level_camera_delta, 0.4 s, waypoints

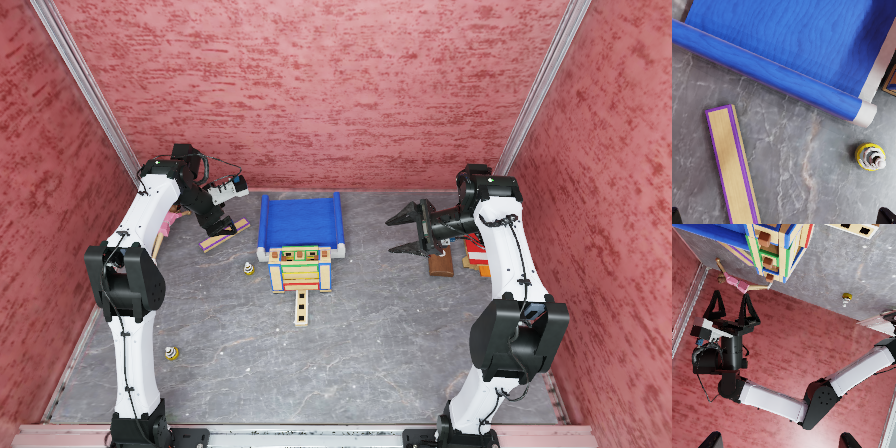R 122 604 465, -86 50 11, 6 32 -95, 57. L -289 743 633, 36 90 27, 47 8 -88, 95. Camera 893, 0 77 64, 100 0 0

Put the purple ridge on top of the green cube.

R500500500500500500501 L433587537497475488463
